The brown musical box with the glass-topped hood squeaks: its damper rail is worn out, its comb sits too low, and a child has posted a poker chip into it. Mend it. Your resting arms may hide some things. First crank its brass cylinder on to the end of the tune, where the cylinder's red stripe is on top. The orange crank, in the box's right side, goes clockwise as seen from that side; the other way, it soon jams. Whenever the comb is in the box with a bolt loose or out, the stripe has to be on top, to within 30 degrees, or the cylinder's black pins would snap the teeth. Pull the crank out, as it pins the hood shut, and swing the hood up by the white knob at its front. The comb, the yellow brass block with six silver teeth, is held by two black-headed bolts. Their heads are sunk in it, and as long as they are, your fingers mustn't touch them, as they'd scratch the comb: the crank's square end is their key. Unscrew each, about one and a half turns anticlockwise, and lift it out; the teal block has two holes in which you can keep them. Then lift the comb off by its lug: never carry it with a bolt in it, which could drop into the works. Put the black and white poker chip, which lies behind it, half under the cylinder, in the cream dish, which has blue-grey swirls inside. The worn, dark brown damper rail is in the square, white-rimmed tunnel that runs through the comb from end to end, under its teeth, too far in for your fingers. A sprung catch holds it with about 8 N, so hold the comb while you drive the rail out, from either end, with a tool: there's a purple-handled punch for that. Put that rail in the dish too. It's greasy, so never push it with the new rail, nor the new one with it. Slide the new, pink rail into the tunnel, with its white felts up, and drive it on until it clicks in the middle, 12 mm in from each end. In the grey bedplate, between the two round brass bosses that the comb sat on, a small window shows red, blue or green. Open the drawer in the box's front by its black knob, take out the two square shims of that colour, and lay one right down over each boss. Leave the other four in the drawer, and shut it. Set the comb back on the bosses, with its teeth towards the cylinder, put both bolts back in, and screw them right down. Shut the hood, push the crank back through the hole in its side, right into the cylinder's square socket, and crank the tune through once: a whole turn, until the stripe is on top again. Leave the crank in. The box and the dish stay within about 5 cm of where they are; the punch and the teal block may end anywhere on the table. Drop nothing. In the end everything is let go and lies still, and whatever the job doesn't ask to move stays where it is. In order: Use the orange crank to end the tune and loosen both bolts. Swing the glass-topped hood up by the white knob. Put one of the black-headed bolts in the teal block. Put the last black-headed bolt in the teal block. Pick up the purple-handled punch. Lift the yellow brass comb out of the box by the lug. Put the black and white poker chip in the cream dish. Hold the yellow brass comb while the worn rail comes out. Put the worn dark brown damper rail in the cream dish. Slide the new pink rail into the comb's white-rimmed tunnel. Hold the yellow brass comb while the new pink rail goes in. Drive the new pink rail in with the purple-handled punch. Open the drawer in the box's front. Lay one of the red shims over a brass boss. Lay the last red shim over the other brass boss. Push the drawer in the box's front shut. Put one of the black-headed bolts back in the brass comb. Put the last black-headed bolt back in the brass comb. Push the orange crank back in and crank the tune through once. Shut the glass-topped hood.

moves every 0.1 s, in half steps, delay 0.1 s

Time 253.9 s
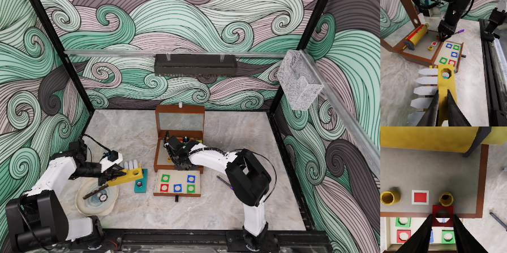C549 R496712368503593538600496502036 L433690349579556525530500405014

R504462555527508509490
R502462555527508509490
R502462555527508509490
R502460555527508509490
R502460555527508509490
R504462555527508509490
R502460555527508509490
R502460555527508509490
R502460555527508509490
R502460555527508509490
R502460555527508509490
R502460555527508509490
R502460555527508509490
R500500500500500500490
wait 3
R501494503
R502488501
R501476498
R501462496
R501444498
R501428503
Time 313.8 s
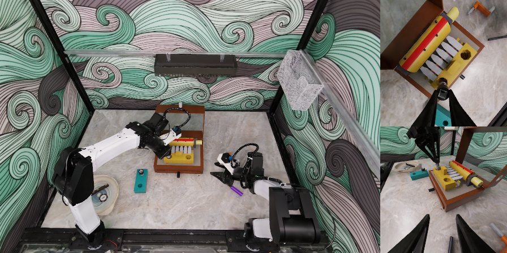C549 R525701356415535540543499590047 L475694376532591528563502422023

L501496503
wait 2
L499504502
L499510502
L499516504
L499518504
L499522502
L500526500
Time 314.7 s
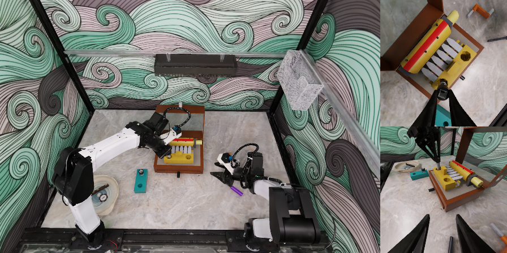C549 R525701356415535540543499590047 L476694377532590529563502422023

L498526499
L498522499
L498522499
L498520499
L498520499
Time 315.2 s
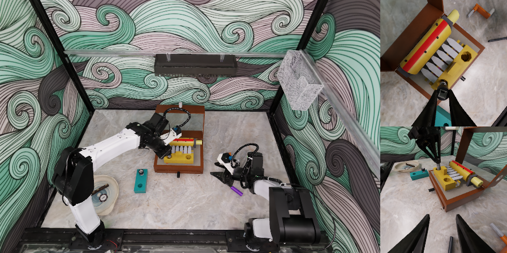C549 R525701356415535540543499590047 L476695377533590529563502422023

L496520499
L496518499
L498510499
hold
hold
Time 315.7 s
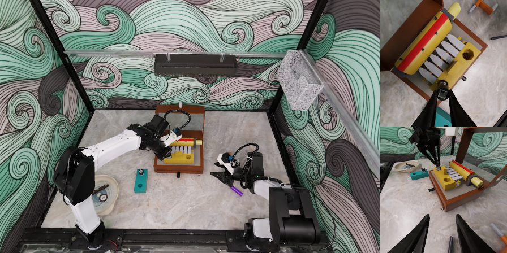C549 R525701356415535540543499590047 L475698377532590528563502422023

hold
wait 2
L498502499
L499506497
L501510498497502501490
L501510498
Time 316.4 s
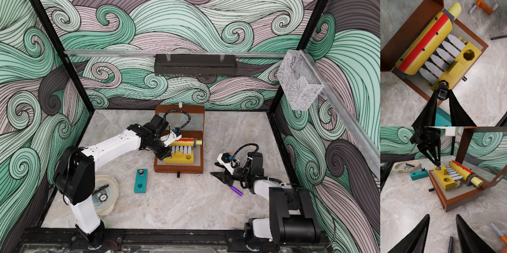C549 R525701356415535540543499590047 L475698377532591528563502422023

L502510501497502501490
L502510501
L502510501
L503510499
L501508498
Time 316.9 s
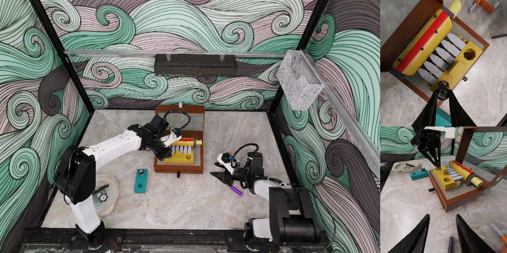C549 R525701356415535540543499590047 L475700377532591527562502422023

L501504498
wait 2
L501504498
L499506497503500497490
L499510497
L499508497
L501502498
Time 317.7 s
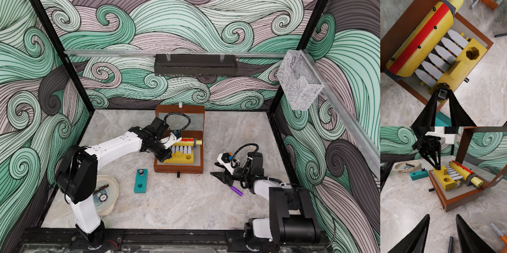C549 R525701356415535540543499590047 L475703377532591528562502422023

L501500498
hold
hold
L499500497500500500514
L499500497500500500511
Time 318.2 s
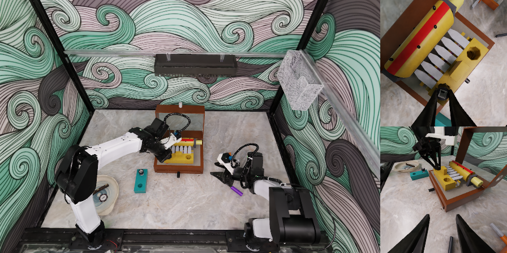C549 R525701356415535540543499590047 L475703377532590528562502422023

L499500497500500500510
L497500497
L497500497
L497500497
L497500497
L497500497
L497488497
L497476497
L486450492500494500500
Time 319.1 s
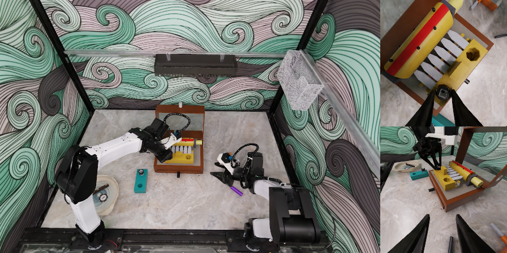C549 R525701356415535540543499590047 L476703377533590528562502422033

L475424488500488500500
L453434483506478496500
L437452486512468492500
L434482487512464492500
L434504488509462493500
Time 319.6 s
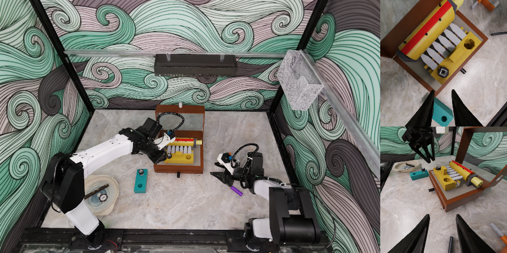C549 R525701356415535540543499590047 L464698369529591531571502429033

L439508497513460490500
L443502503515462489500
L444496506520462488500
L451492510520464488500
L453494509519466490500
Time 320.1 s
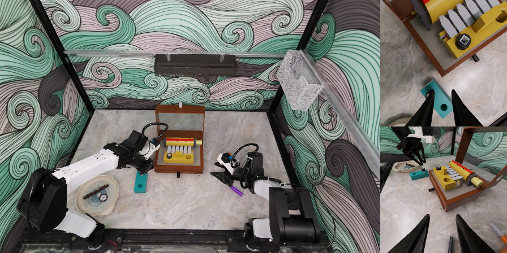C549 R525701356415535540543499590047 L452704363524590538583502444033

L464488514517470490500
L474490517516474491500
L481492520514480491500
L484494519514482493500
L487492521514484493500
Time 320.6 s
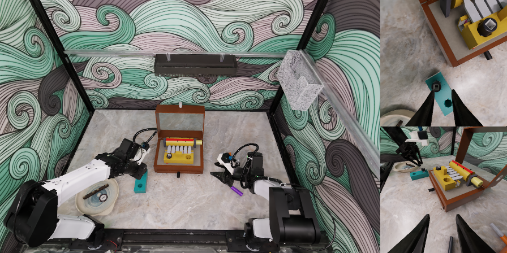C549 R525701356415535540543499590047 L445708361520588543589502455033

L492488520514486493500
L491488522513488494500
L491488522513488494500
L490490520513488494500
L494486519511490494500
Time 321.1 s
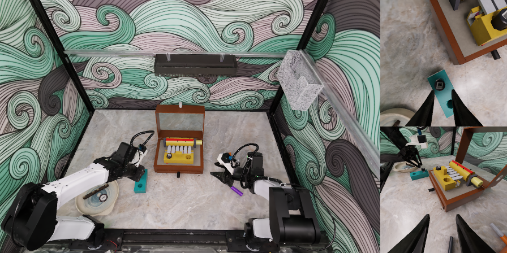C549 R525701356415535540543499590047 L442710360518587545591502459033

L497480523511492494500
L503476525511492494500
L504476523510494496500
L504478523510494496500
L504478521510494496500
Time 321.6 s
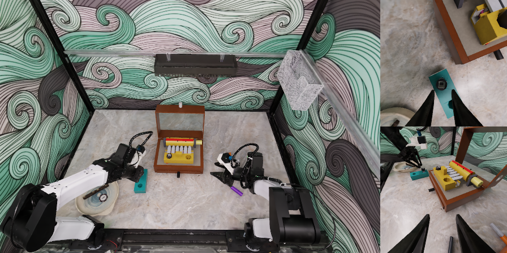C549 R525701356415535540543499590047 L442710360518587546592502461033

L504478521510496496500
L504482517508498497500
L504486512505498498500
L503490510
L501492507
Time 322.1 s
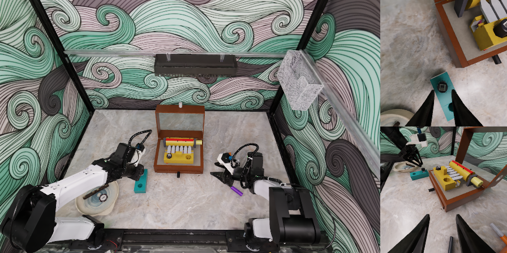C549 R525701356415535540543499590047 L442708362519585550593502462033

L500496504
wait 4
L499512497
L499520497
L500524496
L497532492
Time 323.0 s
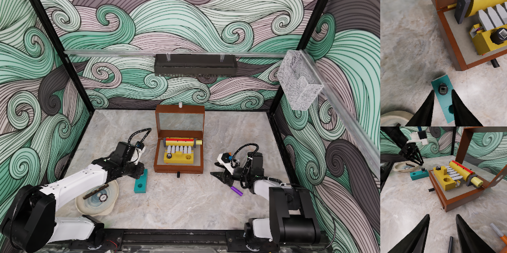C549 R525701356415535540543499590047 L443707364520583552593501463033

L496540488495502502500
L494546487494502504500
L496544488494502504500
L496544490494500504500
L496538490495500502500
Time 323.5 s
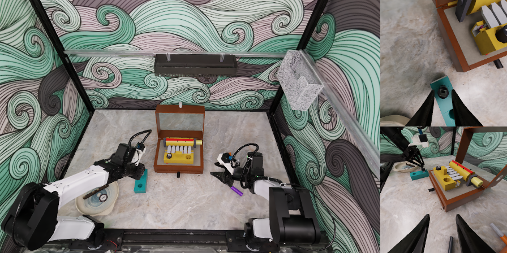C549 R525701356415535540543499590047 L443711364519583552593501463033

L496534488495502502500
L496528488495502502500
L496526488494502504500
L495526485492502503500
L493526484492502503500
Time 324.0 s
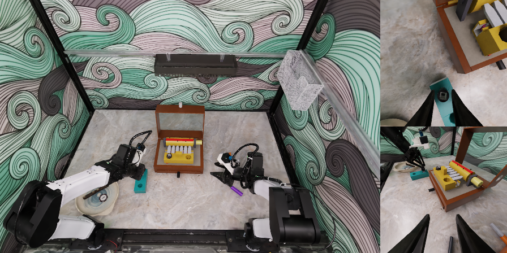C549 R525701356415535540543499590047 L443712364519583552593501463033

L495522485494502504500
L497514490
L500506496
hold
hold
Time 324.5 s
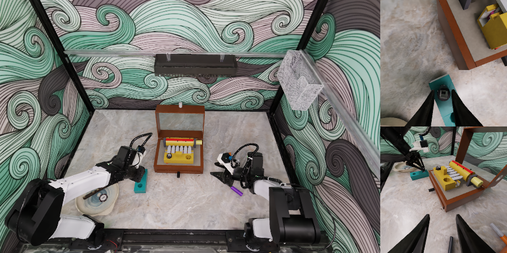C549 R525701356415535540543499590047 L442715363518585550593502463033

hold
L501500498500500500467
L501500498500500500467
L501500498500500500479
L501500498500500500479
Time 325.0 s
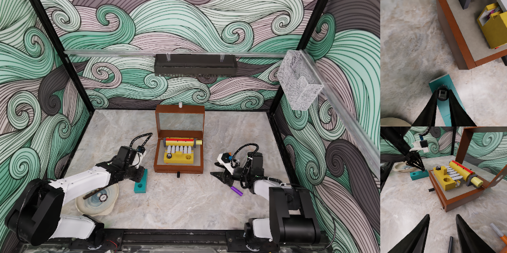C549 R525701356415535540543499590047 L442715363518585550593502463023

L501500498500500500479
L500490500
L500478500
L498450499
L498424499
L503394503
L504384501
L530394501498492499490
L553406502496484500490
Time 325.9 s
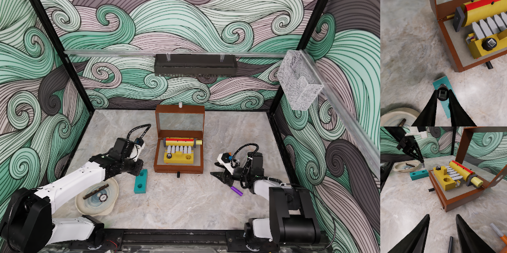C549 R525701356415535540543499590047 L444697365519583553593502463023

L571432505493478501490
L570456513491472501490
L562472516493466501490
L536480512495470502490
L542472514497470501490
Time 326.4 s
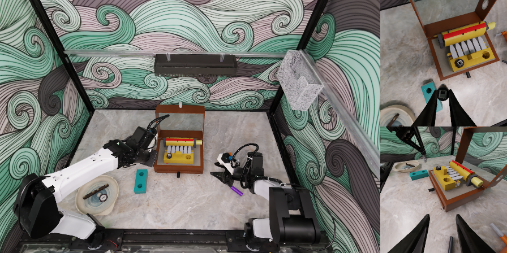C549 R525701356415535540543499590047 L461689367515584551595501469023

L546468519500470500490
L563462525500468500490
L547472517500474500490
L543472515500472500490
L543472515499472502490
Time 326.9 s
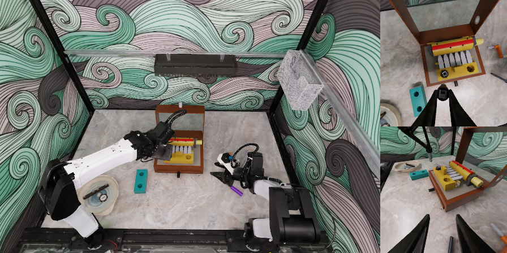C549 R525701356415535540543499590047 L473684370510585552598501481023

L562466523501470503490
L546474514501476503490
L539478509499474504490
L539476511498472506490
L557468519500470504490
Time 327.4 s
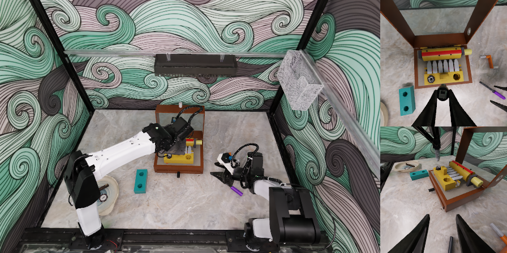C549 R525701356415535540543499590047 L489678376504584554600499494023

L538480509500476506490
L518516499496480509490
L499538497496482509490
L505546504499484508490
L510540508501486507490
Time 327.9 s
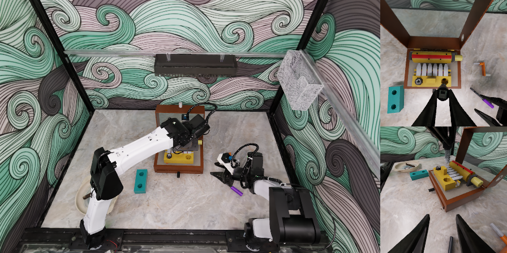C549 R525701356415535540543499590047 L496681376499585552600500502023

L509534506502488505490
L507526503504492501490
L504518501504494500490
L499518502506494500490
L498514499506494502490
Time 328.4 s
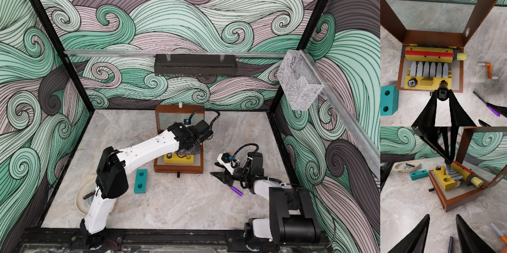C549 R525701356415535540543499590047 L497689376496586551600502504023

L500506500506494500490
L502504501506494500490
L497504501504494500490
L496502500504496501490
L496498500504496501490
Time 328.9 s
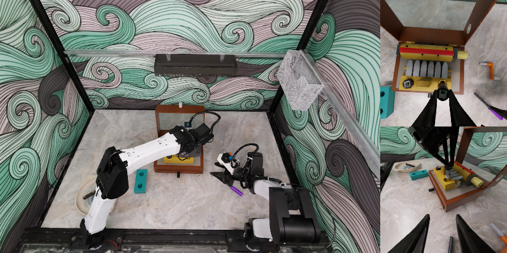C549 R525701356415535540543499590047 L498692376496585552600501505023

L495494502504496501490
L493492501504496501490
L494492500503496503490
L494494500
L494494500
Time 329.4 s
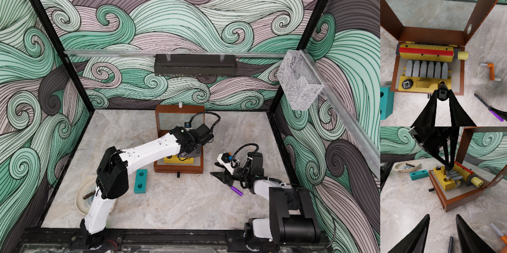C549 R525701356415535540543499590047 L498692376496585553600501506023

L496494499
L496496499
L500496500
L502496501
L504494501
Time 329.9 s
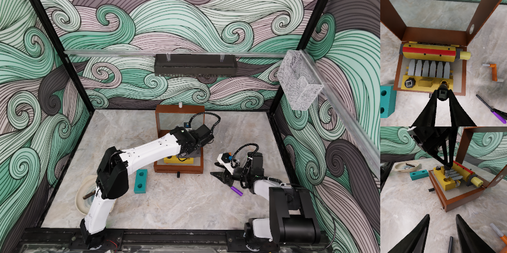C549 R525701356415535540543499590047 L497691376494585553600503507023

L502498501
hold
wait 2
L503502497
L504502495501500503490
L504508495
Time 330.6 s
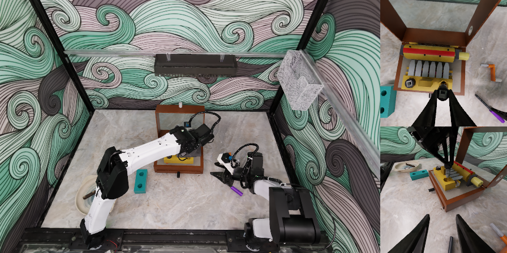C549 R525701356415535540543499590047 L498691376495584553600502506023

L501512496
L498518499
L497524501
L497528501
L499528502
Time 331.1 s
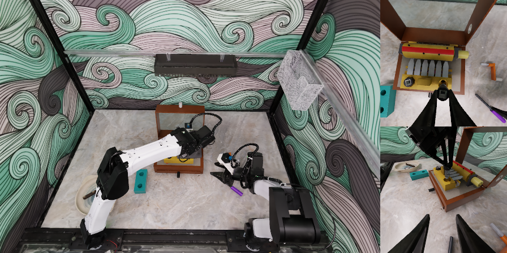C549 R525701356415535540543499590047 L498692375494584553600503506023

L501526503
L501526503
L501526503
L501526503
L500522504
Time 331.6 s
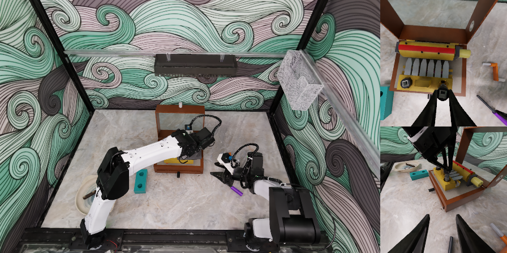C549 R525701356415535540543499590047 L498694375494584554600503506023

L499520502
L499520502
L497520501
L497520501
L497520501
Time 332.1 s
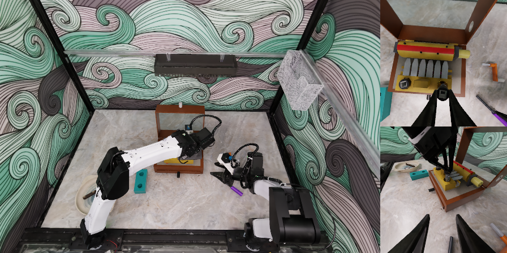C549 R525701356415535540543499590047 L498695376495584554600502506023

L497518501
L499512502
L499508502
hold
hold
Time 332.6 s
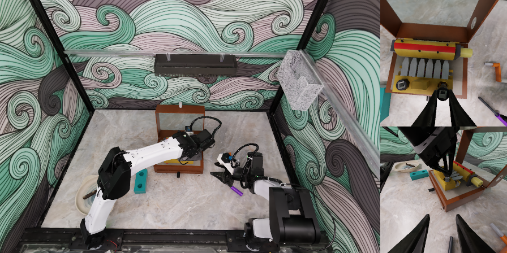C549 R525701356415535540543499590047 L498697376494584554600503506023

hold
L498504499
L498506499
L498508499
L500506500
L502504501499500502490
L502504501
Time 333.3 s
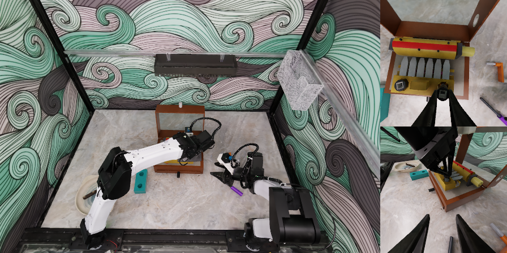C549 R525701356415535540543499590047 L498698375493584554600504507023

L502506501
L502506501
hold
hold
hold
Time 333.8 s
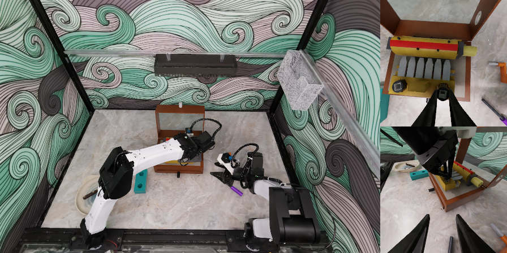C549 R525701356415535540543499590047 L498700376492584553600505507023

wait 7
R504502501495504502492 L501500498499498497490
R507504503490508503492 L500502500501496496490
R514506508479518504495 L498506499
R521508513469528507500 L498510499
R528510516462536509500 L498514499
R530512516458540509500 L500516500
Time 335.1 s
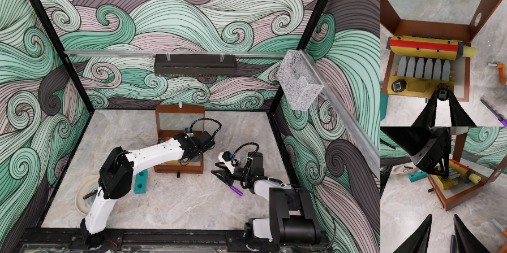C549 R526701358418537544550510586039 L498700376493584554600504508023

R533516515455542510500 L500512500
R533518513453544509500 L500512500
R535518516453544509500 L500512500501500498514
R535516516453544509500 L500512500501500498512
R536514519455544510500 L500512500501500498510
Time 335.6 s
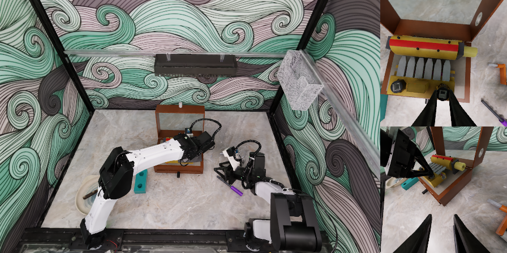C549 R531704360428546551568536564039 L498701376493584554600503508034

R536510523458546509500 L499510497
R538506524458546509500 L499494497
R538506524458546509500 L499478497
R536506523460544510500 L498444499
R537508521460544510500 L498416499
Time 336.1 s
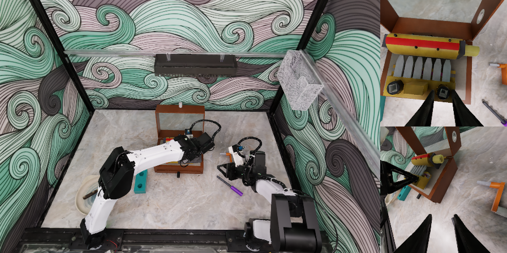C549 R536705364438556555578553535039 L498699376493584554600503508034

R528508516470534505500 L498422499
R530510516467534506500 L478428491503510497505
R531512514463536507500 L454436481507520499505
R534514518458540507500 L441442476513534494500
R536514519458542507500 L444440484521542485500
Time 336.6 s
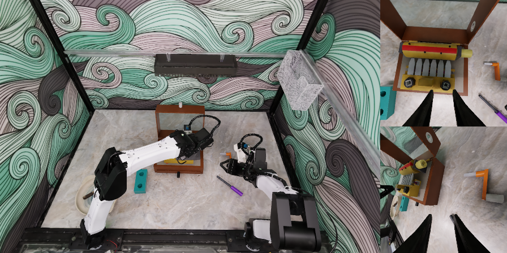C549 R539705366445563554579560511039 L493692373495583555600504502037

R537516515456544508500 L450456495526548478500
R538518513456544508500 L462474502529550477500
R538516513456544508500 L473482504529554475500
R536518512456544508500 L479478504532556474500
R537518510454544507500 L480470503535558473500
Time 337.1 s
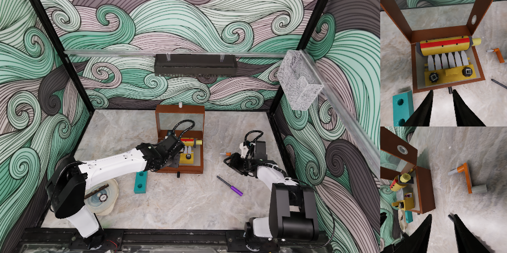C549 R545707371454574549573563474039 L476695369518577561597498475037

R538518509454544507500 L481464503535558473500
R538518509454544507500 L482464501536560474500
R536518506454544507500 L481466499536560474500
R535520505454544507500 L480468492536562474500
R535518503454542507500 L480466490538562474500
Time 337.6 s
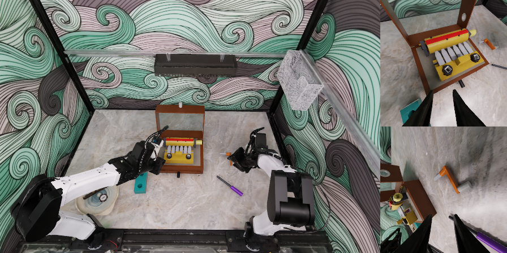C549 R550709374459583539559556442039 L463699367542567562586492450037

R535518503454542507500 L482464486540564475500
R536518501452542507500 L481466484540566475500
R535520499452542507500 L478468478542568476500
R534520496452542507500 L477468476542570476500
R533520494450542506500 L478468470544570477500
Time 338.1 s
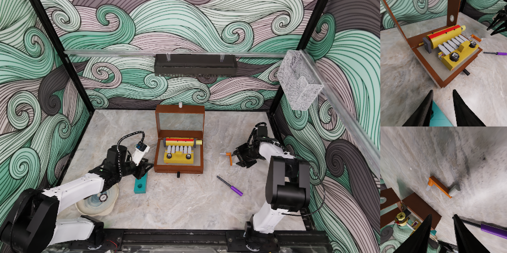C549 R555711378462588528542544420039 L452702366562555556571490431038

R533518494450542506500 L477470467544572477500
R531518493452540507500 L486492466538564481500
R528518490455538506500 L494502465533556483500
R523518486459532505500 L504504467529548486500
R525516486459532505500 L510490476527536487500
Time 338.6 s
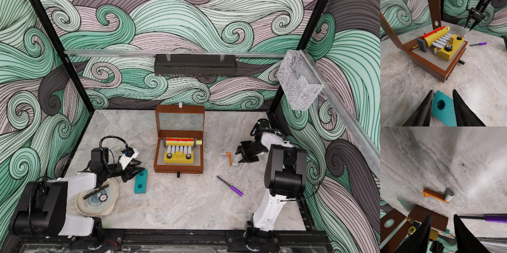C549 R560713381462591516520525405039 L445705363579543543550494414037

R526516489457534506500 L511480483522526489500
R522514487464528505500 L512474487519518490500
R515520484469520503500 L510474491514514491500
R511522478473516502500 L507478492512510492500
R511526483476514501500 L507478492510510491500
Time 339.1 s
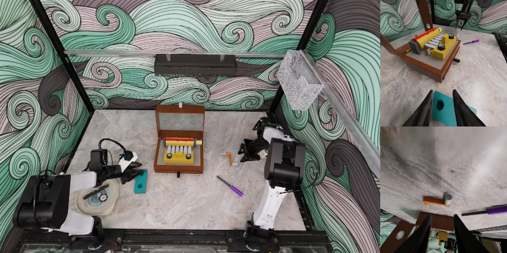C549 R563715382460591508506511401039 L446705362583539539543499410038

R512526486478512500500 L505482493509508493500
R513526488480512501500 L504486495507506494500
R511522489483510500500 L503490497503504497500
R511518489485508500500 L503494499
R509512488487506499500 L500496500
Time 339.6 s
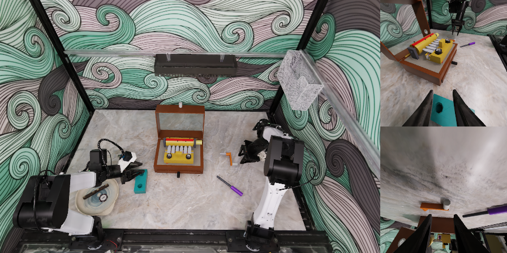C549 R564718382459591505501505400039 L447703361586535537540501408038

R509510488488504497500
R507508488490504498500
R507508488490502498500
R507508488490502498500
R506508490492502499500
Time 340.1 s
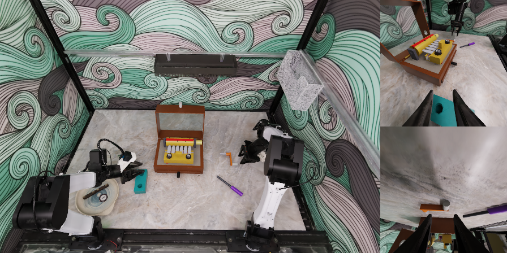C549 R564719381459591503499503400039 L447703361586535537539501408038

R503504493
R501502496
hold
L499498504
L499498504
